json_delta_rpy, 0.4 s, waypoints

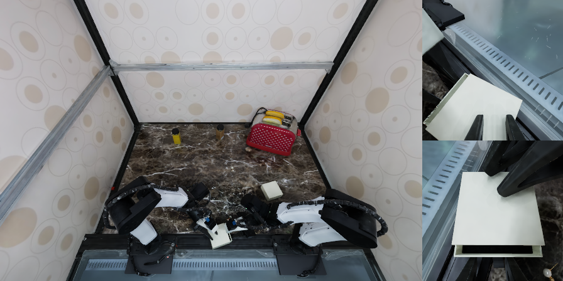R 47 -37 19, -25 69 -68, 95 31 -3, 32. L 34 49 50, -60 -62 -50, -72 69 1, 25. Camera -136 54 870, 64 0 -76, 0 -100 0

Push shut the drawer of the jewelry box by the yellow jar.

{"right": {"position": {"x": 3.7, "y": 13.8, "z": 2.8}, "rotation": {"roll": 1.3, "pitch": -1.4, "yaw": -1.8}}, "left": {"position": {"x": 2.9, "y": 1.9, "z": -5.8}, "rotation": {"roll": 1.5, "pitch": -1.6, "yaw": 0.1}}}
